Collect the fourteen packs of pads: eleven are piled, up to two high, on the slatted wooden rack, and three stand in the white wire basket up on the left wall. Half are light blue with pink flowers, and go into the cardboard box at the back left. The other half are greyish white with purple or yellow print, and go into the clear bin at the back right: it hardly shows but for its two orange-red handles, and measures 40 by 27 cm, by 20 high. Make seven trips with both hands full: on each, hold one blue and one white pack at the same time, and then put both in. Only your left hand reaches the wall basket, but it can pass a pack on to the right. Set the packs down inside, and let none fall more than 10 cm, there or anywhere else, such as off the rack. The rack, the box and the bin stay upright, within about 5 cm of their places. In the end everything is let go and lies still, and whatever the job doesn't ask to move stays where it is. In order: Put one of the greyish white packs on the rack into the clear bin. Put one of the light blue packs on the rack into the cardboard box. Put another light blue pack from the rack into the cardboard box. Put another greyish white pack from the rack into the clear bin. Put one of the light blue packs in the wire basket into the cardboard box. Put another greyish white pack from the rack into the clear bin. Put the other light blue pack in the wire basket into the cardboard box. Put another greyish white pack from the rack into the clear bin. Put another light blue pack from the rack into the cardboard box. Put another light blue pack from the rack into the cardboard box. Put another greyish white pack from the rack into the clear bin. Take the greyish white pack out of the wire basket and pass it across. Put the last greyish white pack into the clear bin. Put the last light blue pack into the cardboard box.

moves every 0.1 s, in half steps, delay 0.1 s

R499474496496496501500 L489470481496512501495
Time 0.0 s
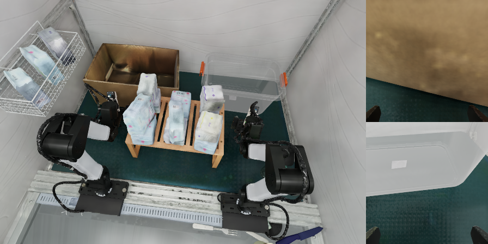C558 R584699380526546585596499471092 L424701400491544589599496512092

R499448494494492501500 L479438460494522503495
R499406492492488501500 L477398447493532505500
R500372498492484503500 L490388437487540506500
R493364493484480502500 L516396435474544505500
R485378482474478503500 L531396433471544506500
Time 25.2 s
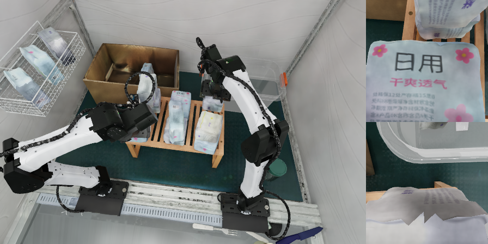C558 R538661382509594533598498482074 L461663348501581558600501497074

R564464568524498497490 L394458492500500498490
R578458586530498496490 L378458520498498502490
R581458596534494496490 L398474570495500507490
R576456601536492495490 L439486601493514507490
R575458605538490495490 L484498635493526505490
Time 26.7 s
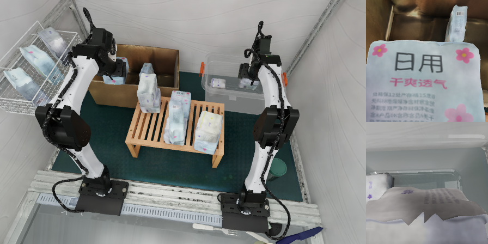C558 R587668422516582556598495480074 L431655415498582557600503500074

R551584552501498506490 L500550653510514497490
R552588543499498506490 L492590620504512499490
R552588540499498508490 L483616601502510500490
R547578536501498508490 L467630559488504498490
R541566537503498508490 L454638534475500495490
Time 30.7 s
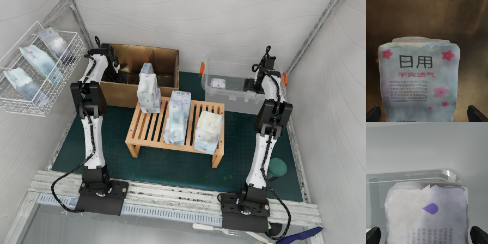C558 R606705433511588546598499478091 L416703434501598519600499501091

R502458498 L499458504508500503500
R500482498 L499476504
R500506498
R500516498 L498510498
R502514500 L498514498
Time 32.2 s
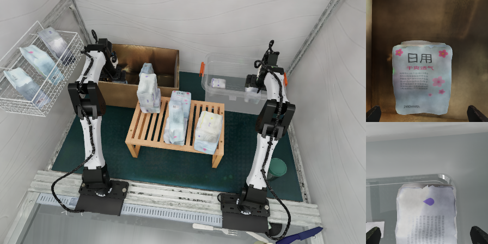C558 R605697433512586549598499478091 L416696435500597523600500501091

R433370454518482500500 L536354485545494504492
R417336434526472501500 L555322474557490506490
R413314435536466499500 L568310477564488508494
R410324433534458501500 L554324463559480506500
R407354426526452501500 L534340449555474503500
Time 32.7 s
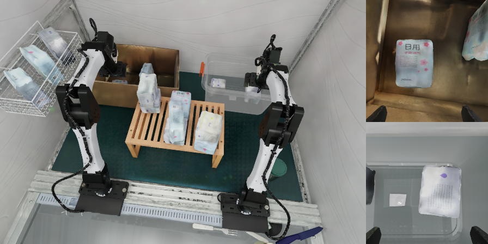C558 R595678421506583555599500488091 L424673426496590543600504503079

R402390416514444500500 L499354434546466498500
R397414405506440499500 L477356420542462496500
R391426392500436500500 L468354413540460497500
R389430382500436500500 L469360403536460499500
R388430374500434500500 L470368397531462502500
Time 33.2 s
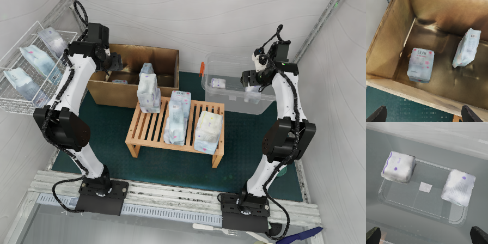C558 R581658406489578561598499519091 L425645412485576564598502521079

R390430369500434502500 L468374395527462506500
R389434367499434504500 L458372395527462508500
R391440365497434504500 L449366390528460510500
R391444365495434505500 L428372384528460512500
R393440363497434506500 L414380384526462515500
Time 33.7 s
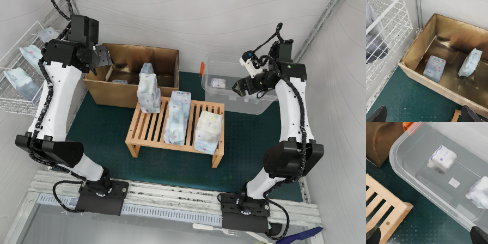C558 R563646386469578554585498553091 L420621393469563571592501539079

R395440361497434506500 L394402385520464515500
R396444354497434508500 L381416391516466514500
R400458358497438506500 L371440398511468511500
R407472361497442506500 L379458407507472509500
R421486375497450506500 L405478426500482502500
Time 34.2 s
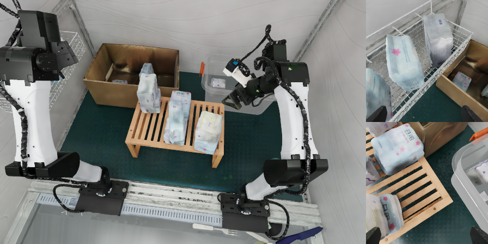C558 R546637366451579538560499580091 L398604372447552567579502561079

R435498390495456507500 L426492445497490494500
R447510408493464505500 L449502466494496489500
R453512421495470505500 L461504477494500487500
R459512433495474505500 L476504489496504486500
R466506440497478504500 L483504492496504488500
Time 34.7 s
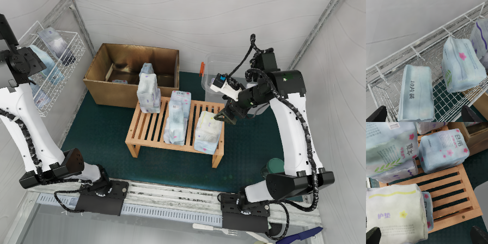C558 R535638351444579526540498592091 L380603359439556556569501573079

R476500455497484506500 L498500498499506492500
R483498466497490506500 L504496501501506496500
R488498473495492507500 L509492505504506499500
R488498473495492507500 L505490505506504499500
R486496474495492507500 L503488506506504501500
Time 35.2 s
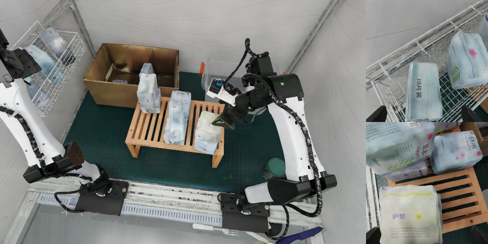C558 R533638347443579523535498594091 L379604358442561554569501572079

R487498476495494507500 L503488506506504501500
R491498477495494507500 L501490506506502501500
R493498481497496504500 L499490504506502501500
R496498488 L498490502506500501500
R499500494 L498490502
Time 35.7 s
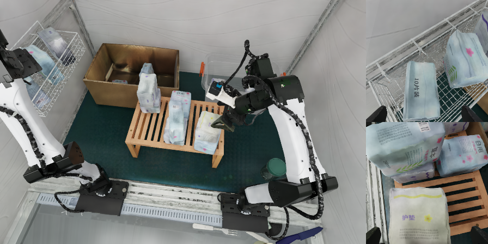C558 R532638344440578520532500595091 L379604358444561556570500571079

L500492502
L500494500
L500496500
hold
hold
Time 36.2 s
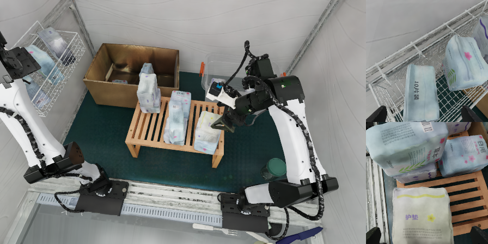C558 R532638344440577520532501595091 L379603359443559557570499571079

hold
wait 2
R496512497499500494500
R491524491497498490500
R493520495499498490500
R503510504501502492500
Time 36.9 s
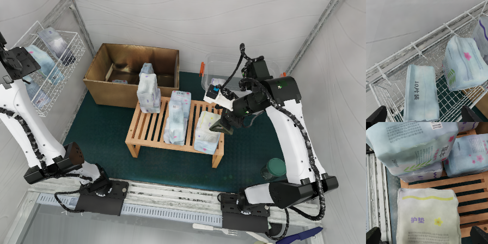C558 R530640342440579516528502596091 L379603359443559557570499571079

R508500511503506496500
R508500511503506496500
R506522511500506486500 L489528508493496495500
R504544512499506476500 L478556513489492489500
R503542510497506478500 L478550513490492489500
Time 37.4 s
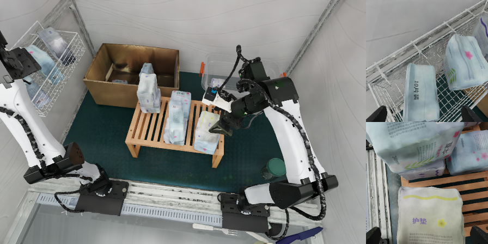C558 R529642341443581515528502596091 L378605359444561555570499572079

R506550513497506474500 L474552518490494489500
R510562511492508471500 L473552524492496489500
R511566509490508469500 L475552524492496489500
R513572506484510470500 L479548521492498489500
R513564504484510472500 L481538521497500490500
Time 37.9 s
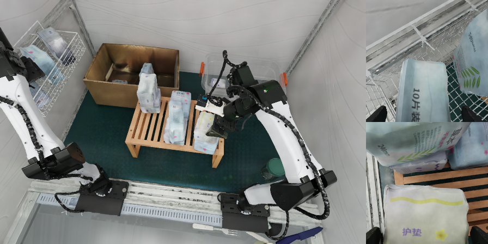C558 R528650342454587515526498596091 L374617362447570547567501574079

R511538507491508481500 L486526516497500492500
R509520507496506488500 L491518511
R509512509499506492500 L497506508
R507512507499506494500 L499502504
R507510507497504494500 L498504502
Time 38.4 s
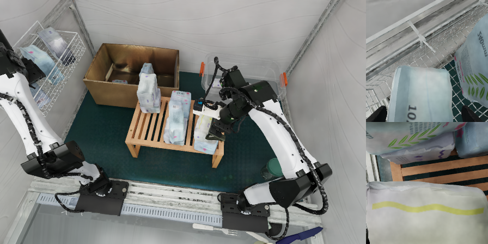C558 R529655342461591511528500596091 L372621364449573546567499574079

R505508507499504494500 L498504502
R503506508499504496492 L498504502500500500492
R503502506500502498492 L498504502500500500492
R501500504500502500484 L498504500500500500484
R500500502500500500484 L498500500500500500484
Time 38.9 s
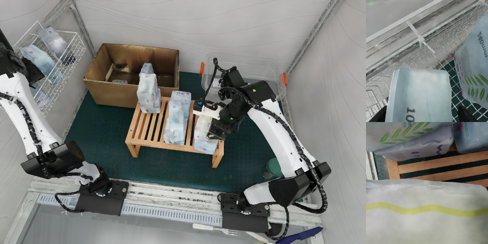C558 R530656342463592511530500596082 L372621364450573546567499574069

R498500502500500500484 L500500498500500500484
R498498502500500500484 L500500500500500500484
R500498502500500500492 L500500500500500500484
R500498502500500500492 L500500500500500500484
R500498502500500500492 L500500500500500500484
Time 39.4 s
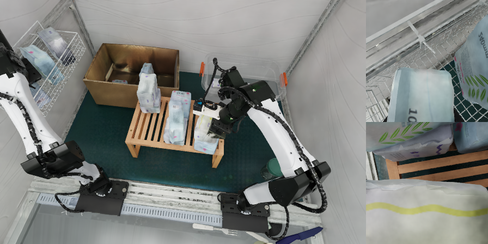C558 R530656342463592511530501595075 L372622364450573546567499574049

L500500500500500500492
L500500500500500500492
R500492500 L504476497500500502492
R500484498 L506454497
R500478498502500502490 L511426492510500511490
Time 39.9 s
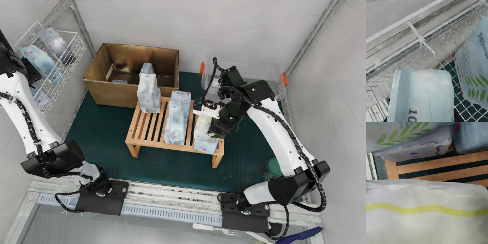C558 R530656343464593511530501595075 L372620365450573546567499574049

R501474494 L518412485514500516490
R501474492 L523422477513498519490
R503470494501500506490 L521414477517498524490
R503466496501502508490 L517418480520496528490
R501472494501500508490 L512438482515496522490
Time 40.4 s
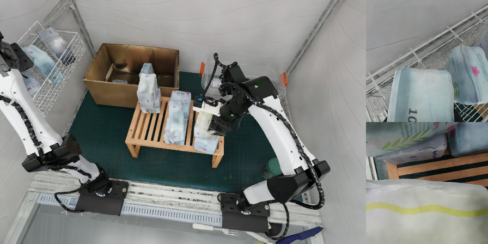C558 R530652344463592512530499595075 L374604364443561555568498573049

R501470496502502512490 L517424478522498529490
R502468500502502516490 L523404473531498536490
R500472500502502516490 L519416475529500533490
R500474502502502516490 L521418473529500533490
R499478504502502514490 L517428480524500531490
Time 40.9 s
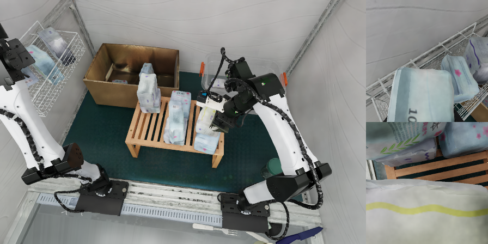C558 R531648345460590515534499594075 L379594361437546562570499572049

R501476508502504514490 L520434487522502529490
R499480504502502512490 L513444490519500524490
R496484503502500512490 L511448489519498522490
R496486503501500510490 L511452490517498520490
R497486504501500510490 L513456492517500518490
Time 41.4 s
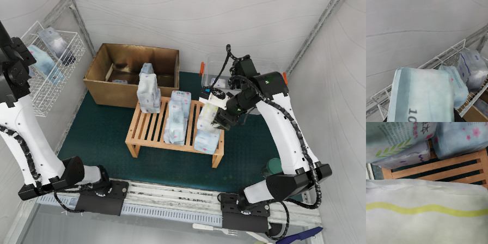C558 R533646347458589517537499593075 L383587359434532568572502569049

R497486504503500510490 L511458489516500516490
R497486504503500510490 L511462489514498514490
R496486503503500510490 L511462489514500512490
R497486504503500510490 L511464490514500512490
R495486505503500510490 L509468489513498510490
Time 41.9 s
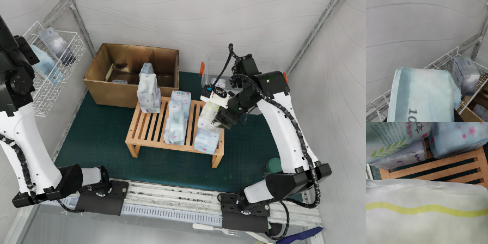C558 R534646348458589518539500592075 L387583358434524571574503567049

R495486505503500510490 L505472491511498509490
R492486503503498510490 L501474492509496507490
R492484503505498509490 L497478492509496505490
R490484501505498509490 L499480492507496505490
R492484501505498507490 L499480492507498505490
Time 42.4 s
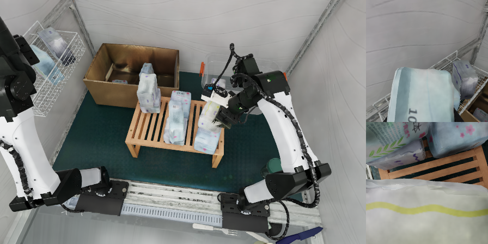C558 R534646348457589518539501592075 L388581357434520572574503567049

R492486501505498507490 L499482494507498505490
R496488501505498505490 L499484494506498503490
R498492500 L499490496
R500494498 L500496498
R500496498
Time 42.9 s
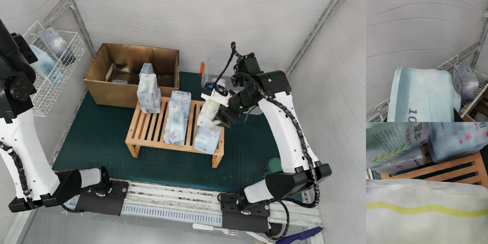C558 R533645349454587519539501592075 L388579356433517572573503568049

R500496498
R500496498
hold
L500504502
L500502502
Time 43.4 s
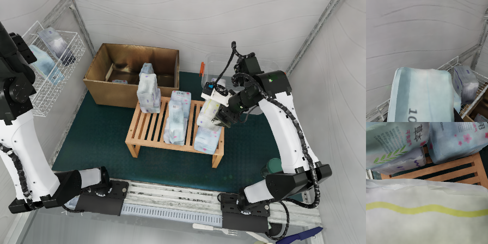C558 R533645349454587519539500592075 L388579356432516572573502568049

hold
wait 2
R516498526500512502490 L534492512507510505490
R531496552503524504490 L565484522514518512490
R548496584503536506490 L590502555511524507490
R552504606501544508490 L584518573510518499490
